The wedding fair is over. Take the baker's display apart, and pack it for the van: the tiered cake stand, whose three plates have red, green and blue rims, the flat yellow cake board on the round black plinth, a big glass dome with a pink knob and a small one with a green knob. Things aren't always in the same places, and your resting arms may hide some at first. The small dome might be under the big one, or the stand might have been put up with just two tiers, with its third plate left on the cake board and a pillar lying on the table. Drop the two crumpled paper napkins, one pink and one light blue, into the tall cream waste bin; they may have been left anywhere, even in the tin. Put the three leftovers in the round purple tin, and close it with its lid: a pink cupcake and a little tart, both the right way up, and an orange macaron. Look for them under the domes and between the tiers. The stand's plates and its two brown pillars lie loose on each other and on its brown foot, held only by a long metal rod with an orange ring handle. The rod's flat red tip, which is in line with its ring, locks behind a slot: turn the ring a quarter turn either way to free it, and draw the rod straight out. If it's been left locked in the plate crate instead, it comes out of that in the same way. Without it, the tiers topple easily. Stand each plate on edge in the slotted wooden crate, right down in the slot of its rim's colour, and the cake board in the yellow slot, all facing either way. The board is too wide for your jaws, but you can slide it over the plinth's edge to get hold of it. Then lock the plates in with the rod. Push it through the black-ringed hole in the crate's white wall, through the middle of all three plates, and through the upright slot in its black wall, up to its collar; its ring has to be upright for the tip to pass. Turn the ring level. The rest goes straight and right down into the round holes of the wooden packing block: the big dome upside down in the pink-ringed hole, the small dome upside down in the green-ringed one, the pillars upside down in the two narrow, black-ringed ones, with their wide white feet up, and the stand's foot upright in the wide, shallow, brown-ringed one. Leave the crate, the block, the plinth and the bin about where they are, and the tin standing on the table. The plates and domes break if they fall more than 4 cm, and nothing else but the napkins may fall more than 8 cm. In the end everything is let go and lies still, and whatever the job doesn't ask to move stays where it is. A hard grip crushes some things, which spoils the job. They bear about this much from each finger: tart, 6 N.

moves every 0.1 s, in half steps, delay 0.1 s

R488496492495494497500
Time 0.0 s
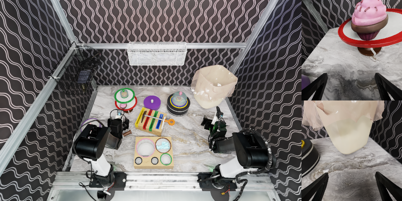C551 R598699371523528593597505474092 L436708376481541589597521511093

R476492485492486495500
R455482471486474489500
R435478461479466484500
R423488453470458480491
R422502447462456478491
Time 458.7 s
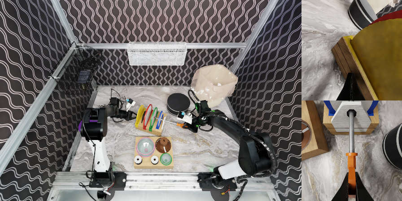C551 R548696354448583520533498595010 L472709379585551516549437440000

R472500510
R474500512
R474500512
R474500512
R472500510
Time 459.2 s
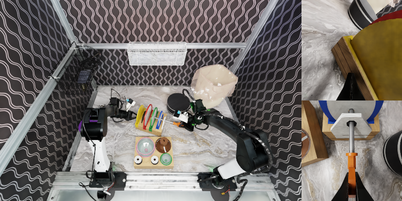C551 R542696355448583520533498594010 L472709379585551516549437440000

R472500510
R472500510
R472500510500502504491
R472500510
R471498512
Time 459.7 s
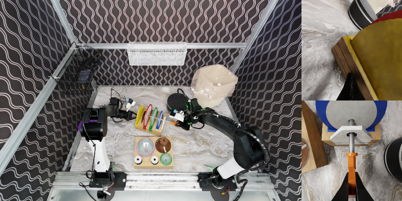C551 R537696357448583520533498594010 L472709379585551516549437440000

R471498512
R479498510
R482500510
R482500510
R478500512
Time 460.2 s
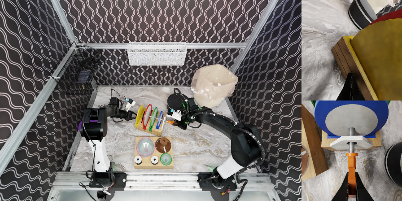C551 R533696358448583520533499594010 L472709379585551516549437440000

R479500510
R479498510
R477498509
R483500508
R488500507
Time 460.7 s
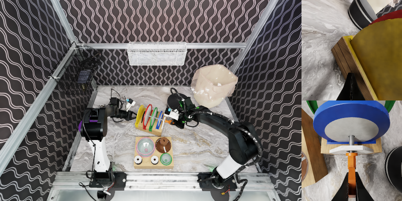C551 R529696359448583520533498594010 L472709379585551516549437440000

R494500506
R494500506
R495500504
R495500504
R495500504
R495500504
R495500504
R495500504
R495500504
R495500504
R495500504
R495500504
R497498505513500499491
R498498506528500494491
R497498508543502489491
R499498509552502486491
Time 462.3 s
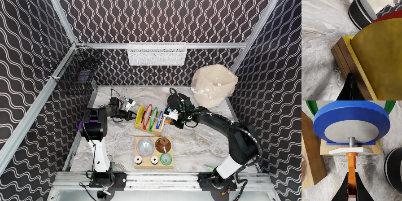C551 R529696360449582526533491594010 L472709379585551516549437440000

R501496510553502484491
R501496510553500484491
R501496510554500483491
R501496510556500484491
R501494510556500484491
